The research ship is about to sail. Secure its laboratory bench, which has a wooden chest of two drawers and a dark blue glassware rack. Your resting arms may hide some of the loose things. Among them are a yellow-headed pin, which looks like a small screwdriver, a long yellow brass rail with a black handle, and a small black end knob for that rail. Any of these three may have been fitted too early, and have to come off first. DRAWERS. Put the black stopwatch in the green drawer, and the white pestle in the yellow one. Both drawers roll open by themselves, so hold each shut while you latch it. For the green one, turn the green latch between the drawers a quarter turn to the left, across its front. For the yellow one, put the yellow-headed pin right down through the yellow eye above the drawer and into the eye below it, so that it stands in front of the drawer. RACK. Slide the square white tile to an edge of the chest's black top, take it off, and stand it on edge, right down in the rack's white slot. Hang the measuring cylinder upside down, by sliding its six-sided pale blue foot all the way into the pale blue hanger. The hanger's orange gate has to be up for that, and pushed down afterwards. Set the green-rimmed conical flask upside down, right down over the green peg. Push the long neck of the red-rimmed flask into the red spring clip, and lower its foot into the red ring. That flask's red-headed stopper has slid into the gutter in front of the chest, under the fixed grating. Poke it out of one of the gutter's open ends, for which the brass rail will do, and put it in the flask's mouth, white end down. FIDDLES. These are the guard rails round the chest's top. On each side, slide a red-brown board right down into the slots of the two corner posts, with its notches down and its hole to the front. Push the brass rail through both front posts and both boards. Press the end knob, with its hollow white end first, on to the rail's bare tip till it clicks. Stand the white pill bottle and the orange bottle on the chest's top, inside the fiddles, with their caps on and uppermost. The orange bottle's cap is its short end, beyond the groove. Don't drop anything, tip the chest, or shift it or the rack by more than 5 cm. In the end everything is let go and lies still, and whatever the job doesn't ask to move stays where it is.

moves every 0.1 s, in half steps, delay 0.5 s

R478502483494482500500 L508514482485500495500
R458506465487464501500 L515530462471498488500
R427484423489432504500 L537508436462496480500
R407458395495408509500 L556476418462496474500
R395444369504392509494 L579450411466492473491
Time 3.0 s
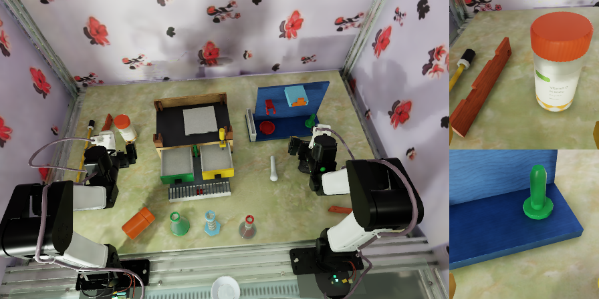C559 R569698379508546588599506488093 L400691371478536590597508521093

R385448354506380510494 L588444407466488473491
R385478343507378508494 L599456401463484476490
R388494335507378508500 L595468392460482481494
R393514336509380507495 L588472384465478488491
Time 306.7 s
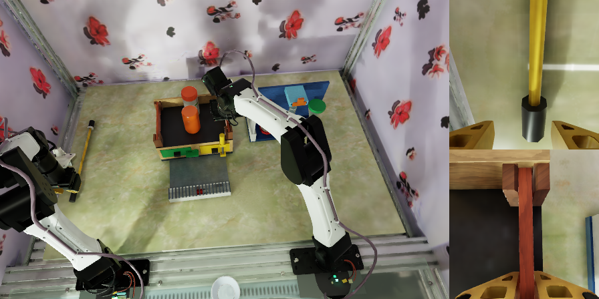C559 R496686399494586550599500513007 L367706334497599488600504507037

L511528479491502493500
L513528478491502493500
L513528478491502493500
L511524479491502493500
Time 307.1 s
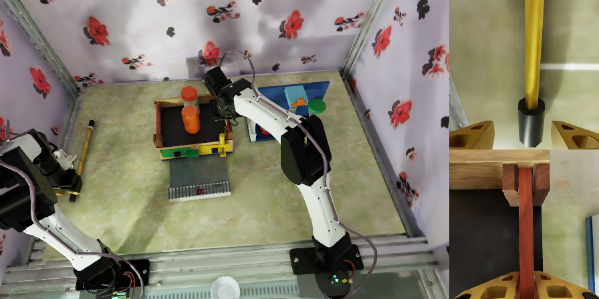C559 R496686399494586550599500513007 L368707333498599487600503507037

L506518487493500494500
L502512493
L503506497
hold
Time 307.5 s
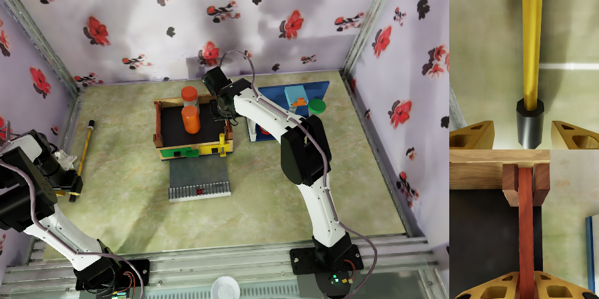C559 R496686399494586550599500513007 L368708332498599487600503506037

hold
hold
L502500499500500500462
L502500499500500500462
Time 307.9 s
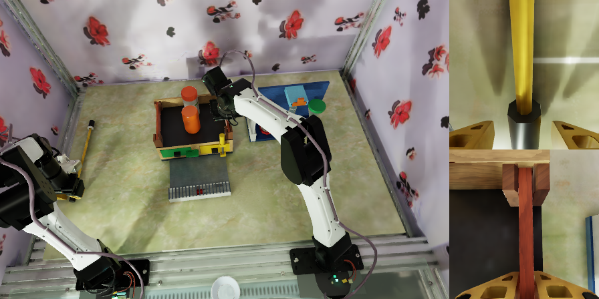C559 R496686399494586550599500513007 L369710330500599483600501506037

L502500499500500500483
L502500499500500500483
L502500499500500500483
hold
hold
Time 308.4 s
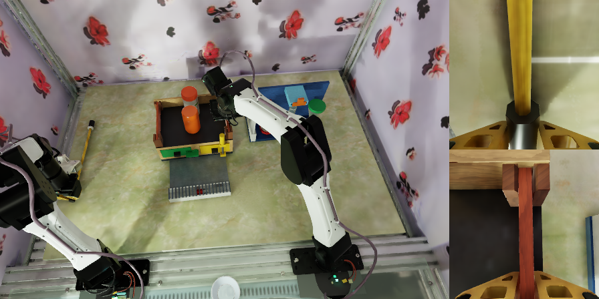C559 R496686399494586550599500513007 L369710330501599483600500506017

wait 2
R501500497500500500524 L502500499
R501502497498500501524 L503500497497500499490
R504492488497500499517 L507488491497500497490
R502478478497500497500 L509478486494500496490
R505450459 L513448484493502494490
R510424442497500497500 L517418483493504494490
R512396431 L526384494500516496490
R512368422500498500500 L530358512512528502490
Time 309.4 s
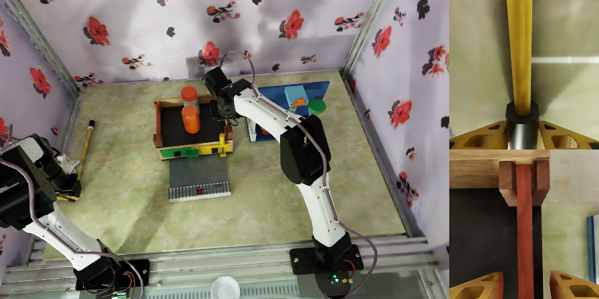C559 R496687400494587549599500512029 L369710330501599483600500506018

R502348433506494504500 L543338539534550510490
R499342447512490508500 L559328556552566516490
R500356461510484509500 L577330560556578517490
R504376466506480509500 L588336560553582514490
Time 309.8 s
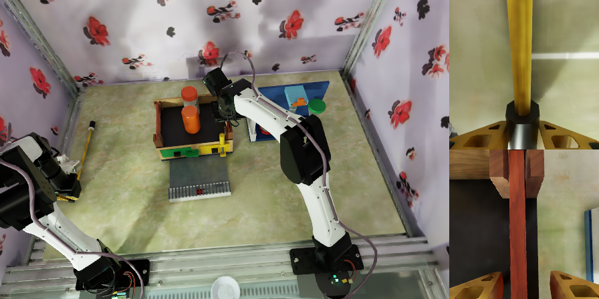C559 R497688397496589546599498512030 L370708328503598480600498506018

R495376472506466510500 L595346566546586514490
R486374471508454510500 L601352570541588518490
R483354479519432516500 L604360573537590524490
R480342486531416518500 L604364573538590530490
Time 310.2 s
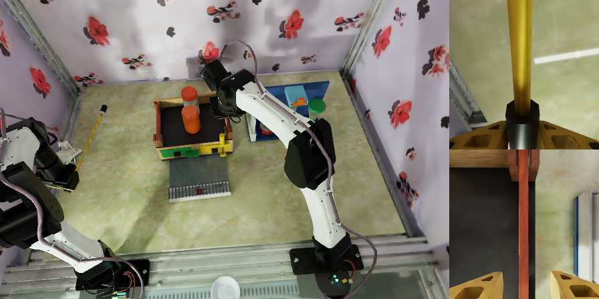C559 R497674392494589545599499515030 L377688331494599491598505483018

R482338486547402520500 L595376572536586542490
R482322481563394523500 L589384573535582551490
R486320469580392522500 L582404567534572549490
R487314462594394526500 L575420565535562544490
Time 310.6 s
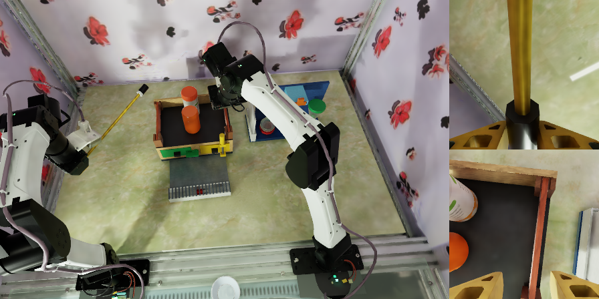C559 R494659391482587547595504530030 L392669340487598513580519444018

R495332448605400521506 L552440555533542530490
R497344443614404522506 L538450547532526515490
R503370432619410518506 L519456538527510504490
R507382424625414518500 L512462530523504499490
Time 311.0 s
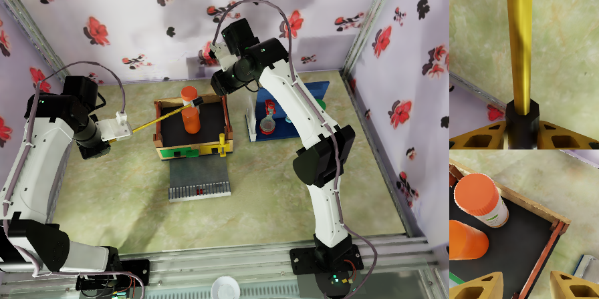C559 R494645394456577546575504566030 L411658349481594529540534415018

R513402413631420515505 L508464525522500496490
R518416403634424514500 L509464524522500496490
R524438392638430512500 L509464524521500494490
R526456387642436511500 L509464524521500494490
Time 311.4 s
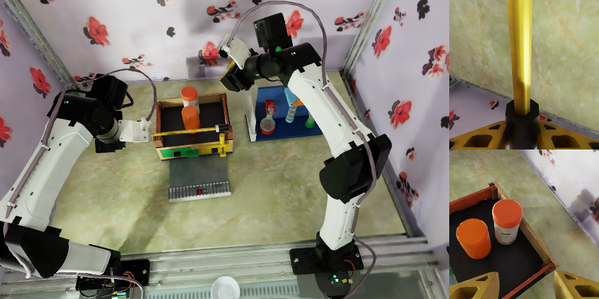C559 R497632390428554543536476590036 L420655353475589539511543410018

R526494387631444511500 L509464524521500494490
R527522393621452508500 L509466522519500495490
R509534415593466507500 L507468517516500496490
R493536434569476505500 L506472510514500497490
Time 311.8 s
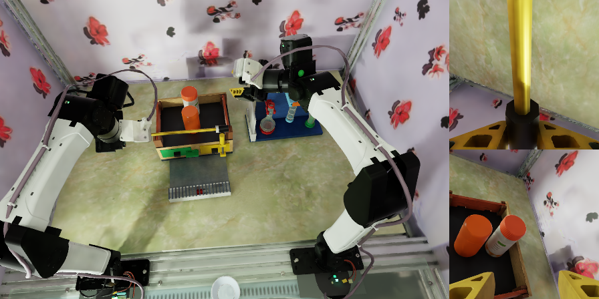C559 R502632382414534537511441580041 L420655353475588539511543410018

R479506452545482506500 L502474506509500496490
R471490464526488505500 L501478504507500497490
R475480473517490504500 L501486502
R482486475510492503500
